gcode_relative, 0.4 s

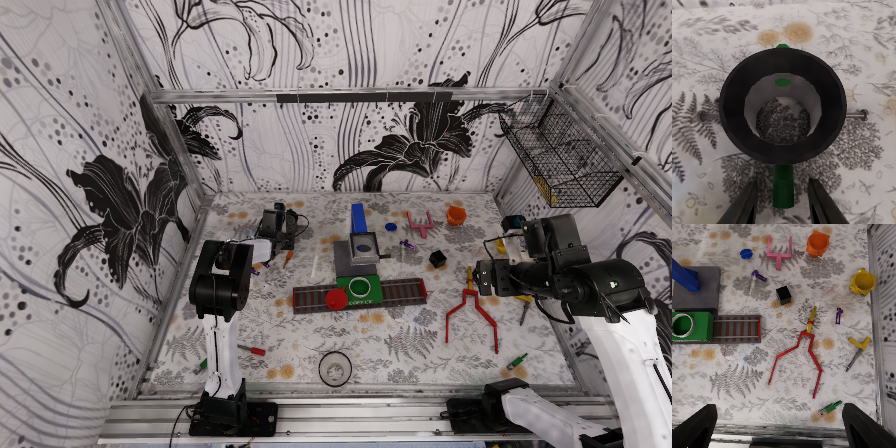R 209 -278 318, 55 2 -83, 5 -100 0, 91. L 536 236 38, 70 -6 -71, -9 -100 0, 37. Camera -129 58 897, 64 0 -77, -1 -100 -1

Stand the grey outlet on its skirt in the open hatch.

T2 G91 G1 X3.6 Y-0.1 Z-3.8 A0.0 B0.0 C0.0 S37.6
